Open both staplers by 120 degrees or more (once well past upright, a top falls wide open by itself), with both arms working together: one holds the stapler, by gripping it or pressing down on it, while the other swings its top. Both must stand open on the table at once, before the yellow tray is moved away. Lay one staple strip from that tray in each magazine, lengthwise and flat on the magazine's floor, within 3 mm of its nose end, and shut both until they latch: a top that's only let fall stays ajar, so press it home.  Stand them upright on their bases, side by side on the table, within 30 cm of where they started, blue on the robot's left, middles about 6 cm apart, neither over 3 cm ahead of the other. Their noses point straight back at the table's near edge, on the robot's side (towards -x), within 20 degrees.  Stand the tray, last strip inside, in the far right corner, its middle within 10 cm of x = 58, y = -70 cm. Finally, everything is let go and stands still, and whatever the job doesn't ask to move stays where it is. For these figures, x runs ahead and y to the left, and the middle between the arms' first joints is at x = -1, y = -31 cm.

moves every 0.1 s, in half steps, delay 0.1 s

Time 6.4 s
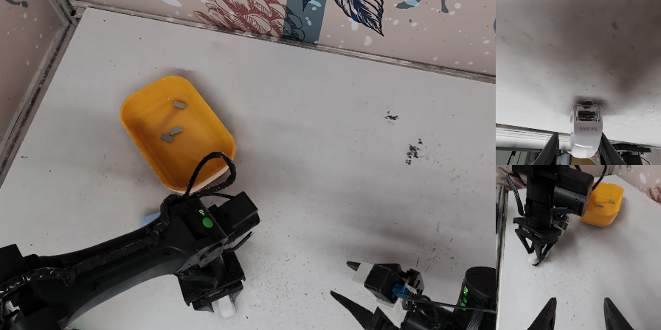C569 R535649262428551547555501583048 L489685254518587454592501539039

L503502512
L502500510
L502500508
L503500505
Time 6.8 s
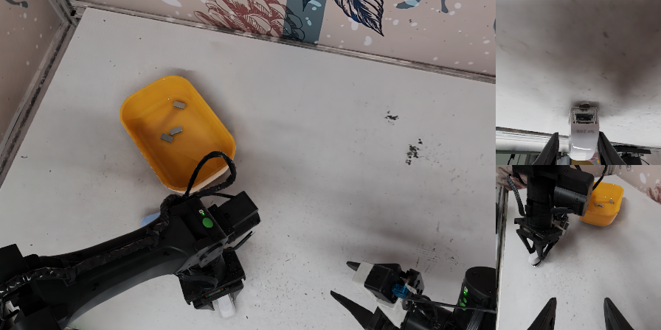C569 R535649262428551547555501583048 L489686255518588456592501539039

L503500503
hold
hold
hold
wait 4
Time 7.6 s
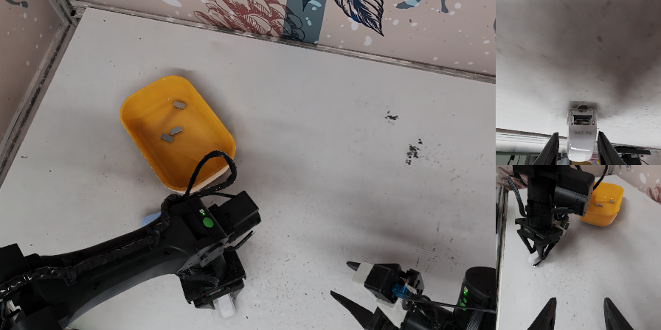C569 R535649262428551547555501583048 L490686255518588456592500539039

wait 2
L500498498500500500495
L500498498500500500495
L500498500500500500495
L500498500500500500495
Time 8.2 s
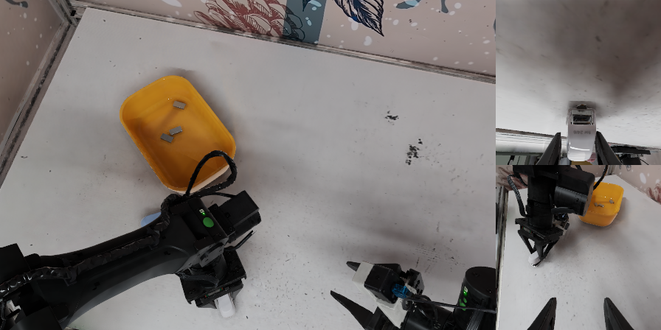C569 R535649262428551547555501583047 L490686255518588457592500539034

L500498500500500500495
L500500498500500500495
L500500500500500500495
L500500500500500500495
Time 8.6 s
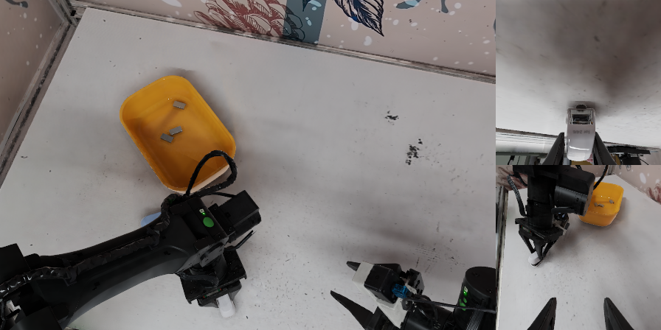C569 R535649262428551547555501583047 L490686255518588457592500539026

L498500500500500500495
L500500500500500500495
L500500498500500500495
L500500498500500500495
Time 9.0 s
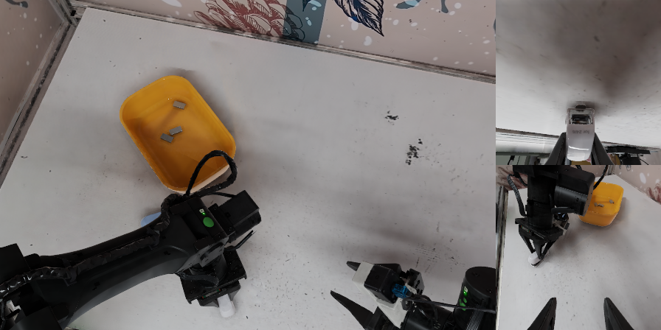C569 R535649262428551547555501583047 L490686255518588457592500539024

L500470500500498500508
L500440502
L500436502
L513422511502488498500
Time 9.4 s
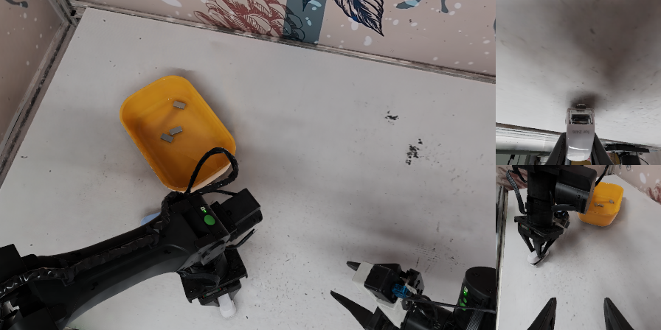C569 R535649262428551547555501583047 L491682256518588457592500539024

L520420518500478500500
L518436514498480500500
L525436521498472500500
L528438526496466501500
